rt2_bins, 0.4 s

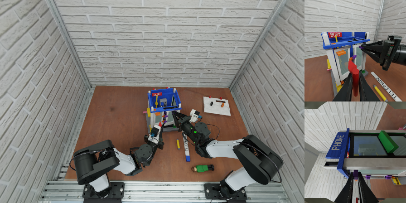R 346 -57 201, 82 57 -1, -1 -1 -100, 9. L 261 23 179, 91 -42 0, -42 -91 1, 11. Camera -121 68 897, 62 0 -78, 1 -100 1

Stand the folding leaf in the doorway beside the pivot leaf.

0 127 129 127 127 128 125 255 128 128 128 128 128 128 255
